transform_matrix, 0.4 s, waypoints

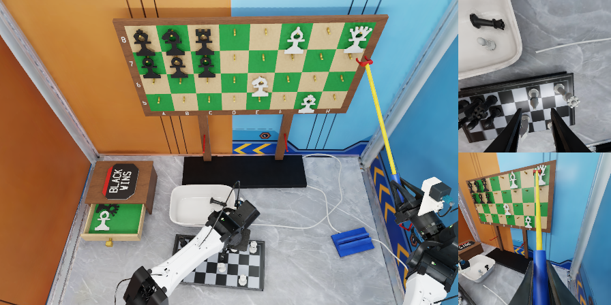R 401 -439 419, 93 36 4, 36 -93 0, 18. L 351 -23 119, 22 -9 -97, -23 -97 4, 44. Camera 4 -18 1129, 57 1 -82, 1 -100 -1
right matrix: -0.040 0.359 0.932 0.401 -0.020 -0.933 0.359 -0.439 0.999 -0.005 0.044 0.419; gripper: 0.018
left matrix: 0.948 -0.228 0.220 0.351 -0.213 -0.973 -0.092 -0.023 0.235 0.040 -0.971 0.119; gripper: 0.044

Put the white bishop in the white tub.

right matrix: -0.039 0.360 0.932 0.401 -0.020 -0.933 0.360 -0.439 0.999 -0.005 0.044 0.419; gripper: 0.000
left matrix: 0.961 -0.226 0.160 0.350 -0.224 -0.974 -0.031 -0.021 0.163 -0.006 -0.987 0.078
